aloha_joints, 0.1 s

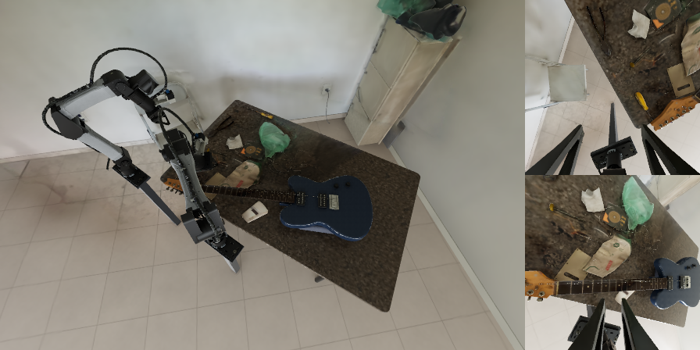R joints 60 71 77 -81 33 20, 191 -160 248, 58 -8 -81, 46 -79 40, 22. L joints -22 76 86 -78 1 1, 258 204 251, 34 -15 -93, -40 -92 0, 75. Camera -112 -614 988, 43 30 -85, 58 -82 1
[-0.380, 1.331, 1.496, -1.357, 0.015, 0.025, 0.81, 1.051, 1.231, 1.341, -1.418, 0.573, 0.352, 0.24]

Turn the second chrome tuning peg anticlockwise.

[-0.467, 1.344, 1.463, -1.319, -0.004, -0.015, 0.81, 1.227, 1.298, 1.312, -1.454, 0.684, 0.485, 0.24]
